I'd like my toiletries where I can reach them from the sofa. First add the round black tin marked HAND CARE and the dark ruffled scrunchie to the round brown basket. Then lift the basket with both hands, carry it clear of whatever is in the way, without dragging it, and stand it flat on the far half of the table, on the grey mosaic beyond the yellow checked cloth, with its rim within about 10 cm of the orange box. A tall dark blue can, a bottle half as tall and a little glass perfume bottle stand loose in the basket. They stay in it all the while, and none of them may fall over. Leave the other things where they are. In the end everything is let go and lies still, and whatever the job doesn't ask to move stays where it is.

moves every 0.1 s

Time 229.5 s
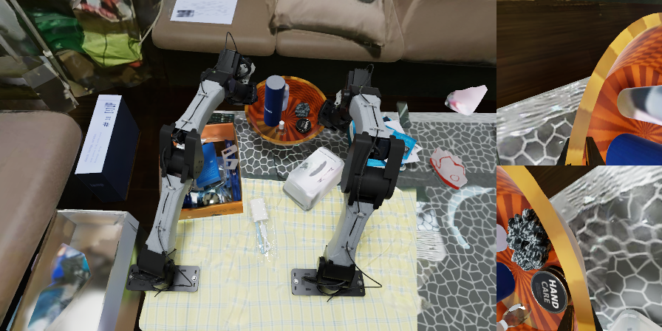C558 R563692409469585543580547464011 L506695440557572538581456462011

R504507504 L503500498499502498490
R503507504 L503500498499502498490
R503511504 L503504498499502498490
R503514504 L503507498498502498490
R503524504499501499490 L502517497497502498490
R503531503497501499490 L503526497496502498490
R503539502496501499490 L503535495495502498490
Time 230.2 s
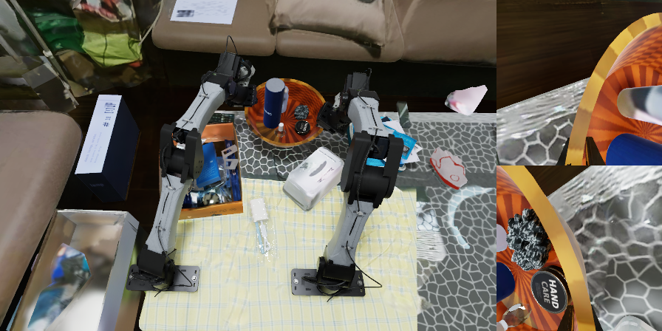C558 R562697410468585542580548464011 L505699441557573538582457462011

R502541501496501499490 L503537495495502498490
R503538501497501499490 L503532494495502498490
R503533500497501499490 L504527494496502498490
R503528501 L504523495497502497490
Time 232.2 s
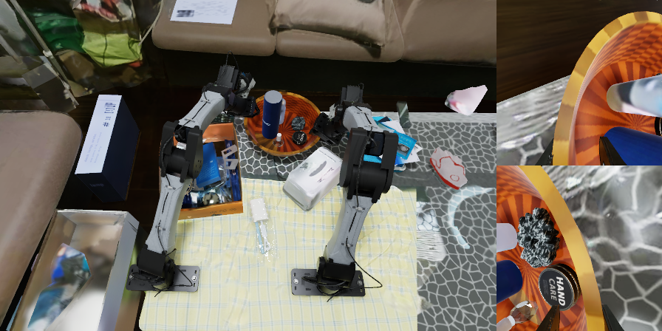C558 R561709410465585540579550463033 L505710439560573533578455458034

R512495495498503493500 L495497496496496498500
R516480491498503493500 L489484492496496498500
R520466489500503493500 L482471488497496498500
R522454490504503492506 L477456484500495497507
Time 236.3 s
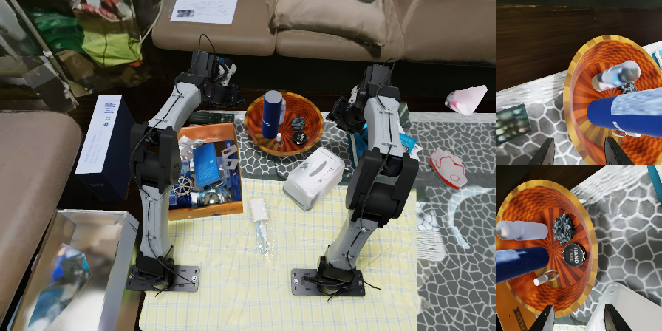C558 R568678400474583548580547463042 L491686431561568540578454458042

R504503500499501498500 L499496497497496497500
R504503500 L499495498498495497500
R503503500 L499495498498495497500
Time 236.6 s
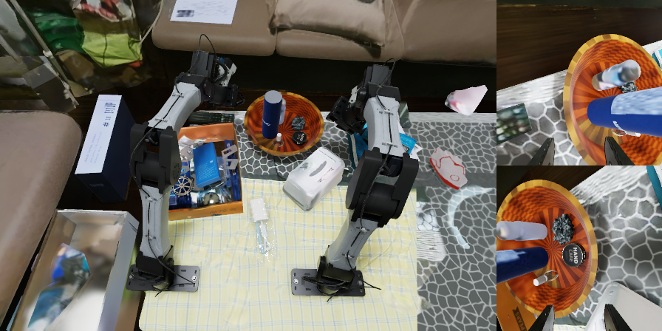C558 R569678400474584548580547462042 L491686431561568540578454458042

done
